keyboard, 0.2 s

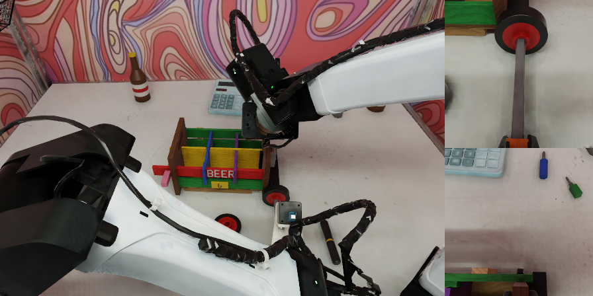R 83 383 483, 6 70 71, 100 0 -8, 10. L 84 465 250, 8 52 85, 100 0 -9, 14. Camera 495, -2 68 74, 100 3 0

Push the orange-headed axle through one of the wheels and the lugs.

R> a1 s1 k1 q1 x10 L> x14
